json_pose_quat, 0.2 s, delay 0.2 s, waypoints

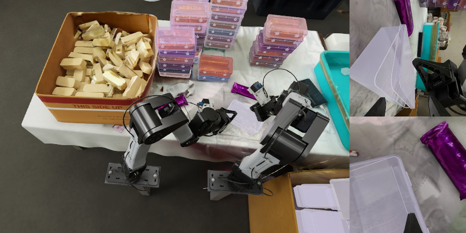R 305 -279 58, 44 38 -81, 65 -76 0, 0. L 250 -181 70, 51 -80 -30, 16 -25 95, 51. Camera -164 32 839, 46 2 -89, 7 -100 1
{"right": {"position": [0.305, -0.279, 0.058], "rotation": [0.107, -0.893, -0.331, -0.286], "gripper": 0.000}, "left": {"position": [0.250, -0.181, 0.070], "rotation": [0.568, 0.774, 0.225, 0.166], "gripper": 0.051}}

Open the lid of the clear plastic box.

{"right": {"position": [0.299, -0.279, 0.048], "rotation": [0.117, -0.900, -0.328, -0.262]}, "left": {"position": [0.262, -0.169, 0.074], "rotation": [0.571, 0.772, 0.228, 0.163], "gripper": 0.050}}
